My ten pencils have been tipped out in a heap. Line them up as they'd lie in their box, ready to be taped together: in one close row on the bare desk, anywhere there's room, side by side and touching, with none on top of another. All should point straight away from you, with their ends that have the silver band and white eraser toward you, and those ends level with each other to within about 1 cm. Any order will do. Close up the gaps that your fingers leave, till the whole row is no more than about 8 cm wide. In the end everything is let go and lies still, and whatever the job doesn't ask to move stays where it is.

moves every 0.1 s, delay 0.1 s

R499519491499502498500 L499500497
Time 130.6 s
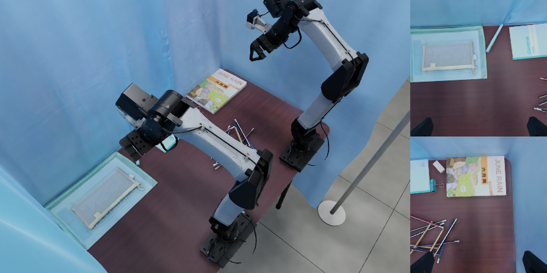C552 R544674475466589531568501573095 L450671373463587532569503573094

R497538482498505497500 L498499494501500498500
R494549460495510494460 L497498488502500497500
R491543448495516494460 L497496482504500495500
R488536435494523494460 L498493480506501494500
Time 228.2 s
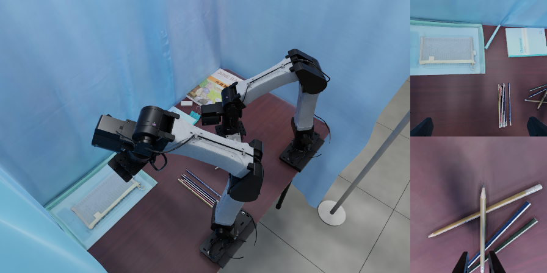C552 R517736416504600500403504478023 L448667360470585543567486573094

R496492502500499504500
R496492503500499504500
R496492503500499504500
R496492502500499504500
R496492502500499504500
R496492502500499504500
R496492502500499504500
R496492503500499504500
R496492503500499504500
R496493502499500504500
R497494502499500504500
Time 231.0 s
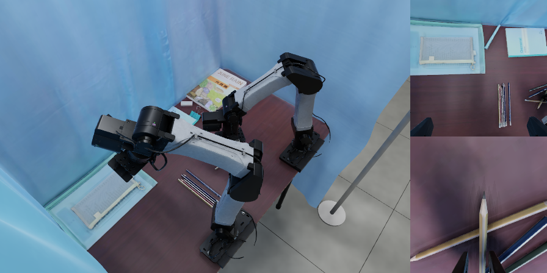C552 R517747416502600500403502477023 L448667360470585543567486573094

R496504501
R497501501
R498501501
R498501502
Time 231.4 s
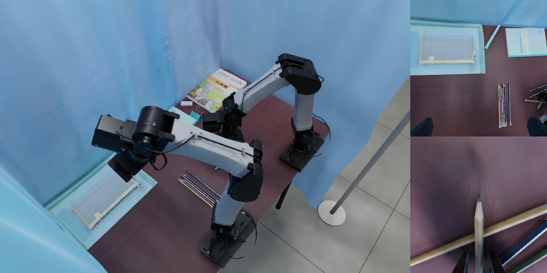C552 R516748416500600500403500477023 L448667360470585543567486573094

R499501502
R499501502
R499501501
R499501501
R499501501
R499501502
R499501502
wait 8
R500500500500500500476
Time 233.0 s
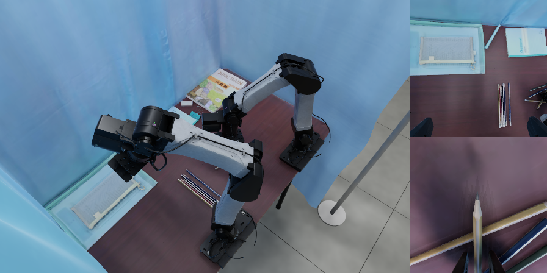C552 R516748416500600501403500477023 L448667360470585543567486573094

R500500500500500500476
R500500500500500500492
R500500500500500500495
R500501500500500500495
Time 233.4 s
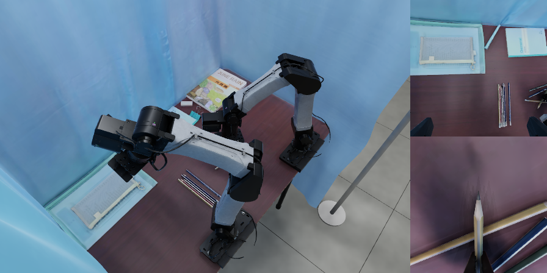C552 R516748416500600501403500477006 L448667360470585543567486573094

R500501500500500500495
R500490500
R500480500
R500467500
R499455499
R497457498499504502495
R500467496499508500495
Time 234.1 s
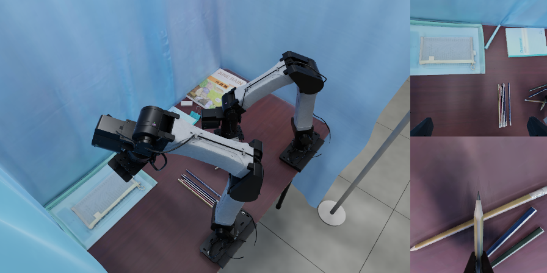C552 R515741416499600501403500477006 L448667360470585543567486573094

R500478491499518498495
R498482487499528498495
R492484481499540499495
R488487476499548499495
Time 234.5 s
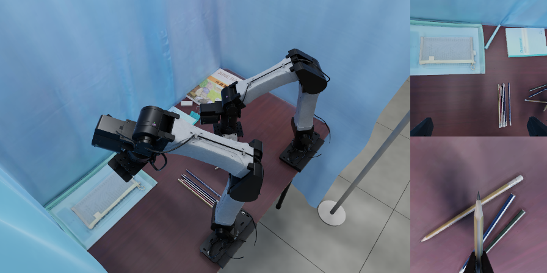C552 R513735415499600501400499494006 L448667360470585543567486573094

R486491473499558498495
R485492472499565499495
R483493470499572499495
R482494469499576499495
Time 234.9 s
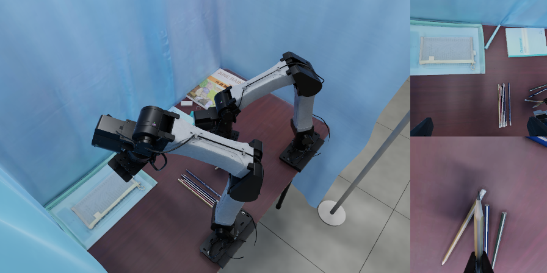C552 R509733407500600501410500544006 L448667360470585543567486573094

R480496468499579500495
R480497468499580500495
R481499468498579500495
R481500469498577500495
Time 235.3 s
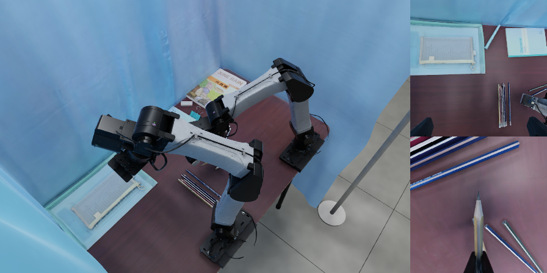C552 R503734398501600501461499592006 L448667360470585543567486573094

R482503470498572500495
R483504471499568500495
R485507475499559501495
R486508477499553501495
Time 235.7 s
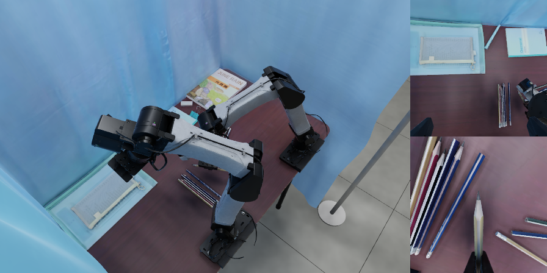C552 R498736390502600500526499596006 L448667360470585543567486573094

R488511483499541502495
R487513485499531503495
R489515488499519503495
R491517491499511503495
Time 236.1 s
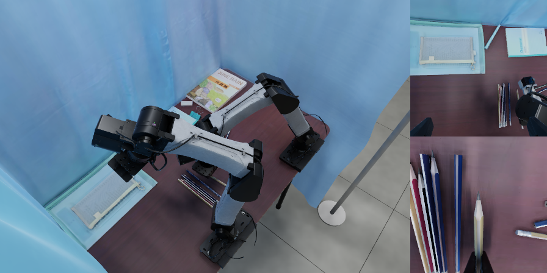C552 R496741386503600500561498580006 L448667360470585543567486573094

R493517492499506503495
R495516494499504502495
R495513494499502502495
R495511494499502502495
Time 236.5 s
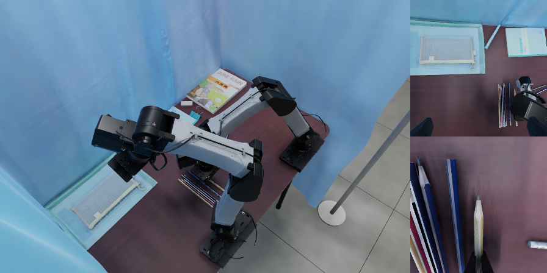C552 R495746385502600500566499576006 L448667360470585543567486573094

R496505494
R497501494
R498499495
R498499495
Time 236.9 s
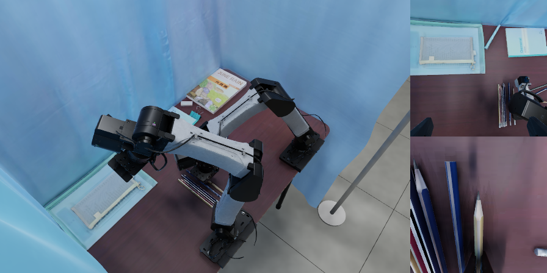C552 R495748385502600500566499575006 L448667360470585543567486573094

R498499495
R498499495
R498499495
R498499495
R498499495
R498499496
R498499498
R498499499
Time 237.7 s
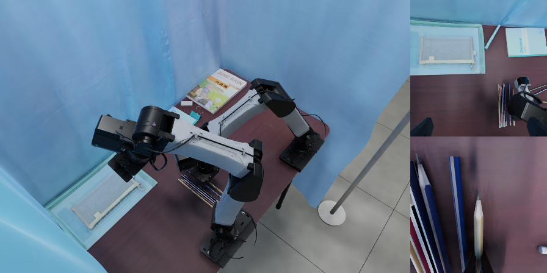C552 R495748384501600499567500575006 L448667360470585543567486573094

R498499500
R498499500
R498499500
R498499500
R498499500
R498499500
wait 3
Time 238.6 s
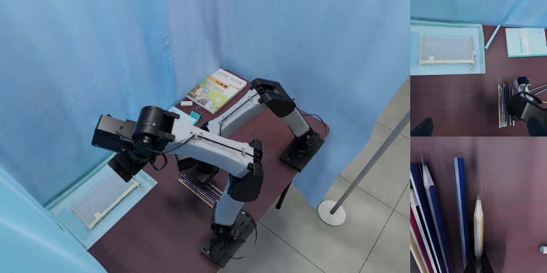C552 R494748384500600499567500574006 L448667360470585543567486573094

hold
hold
R500500500500500500514
R500500500500500500505
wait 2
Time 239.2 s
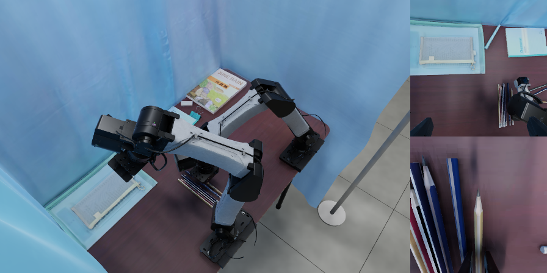C552 R494748384501600499567500574013 L448667360470585543567486573094

hold
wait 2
R500490500
R501480501
R502467501
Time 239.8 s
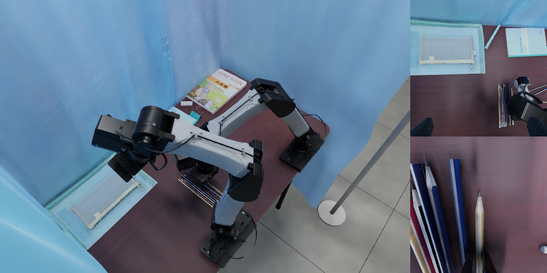C552 R494747383500600499567501574011 L448667360470585543567486573094

R504458502
R509455506500494500500
R514455511500487500500
R525461521500473500521
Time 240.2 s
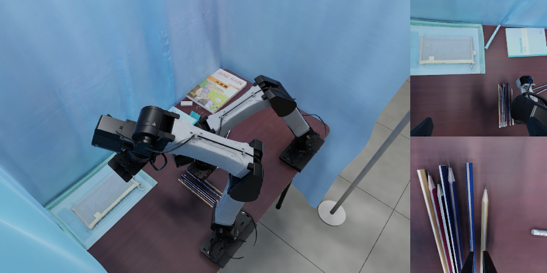C552 R493739383500600499565501576011 L448667360470585543567486573094

R530467528501461500521
R538476538501448500512
R542483542501439499500
R543490542501432500500
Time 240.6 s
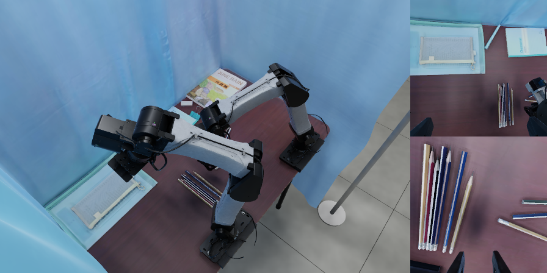C552 R501730391500600499534501594031 L448667360470585543567486573094

R541494541501428501500
R537501536500431501500
R531505533499434502500
R522512525499447503500
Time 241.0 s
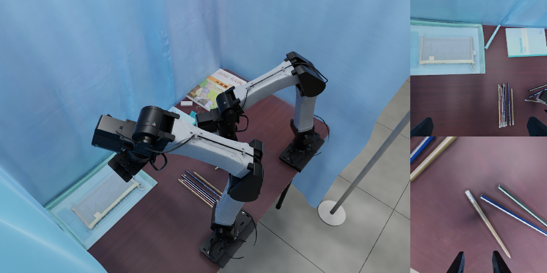C552 R514730405503600500473501596031 L448667360470585543567486573094

R515516518499457504500
R507511509499472504500
R501504504500483504500
R498497501500491505500
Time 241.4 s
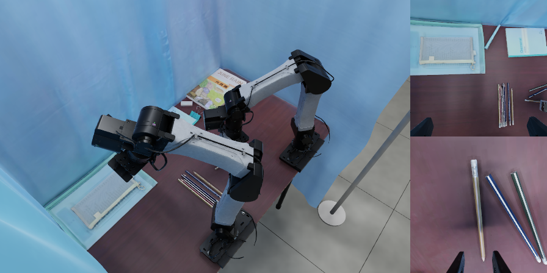C552 R519735411504600500439502579031 L448667360470585543567486573094

R500497501500495504500
R502497501500497503500
R503497501
R504497501
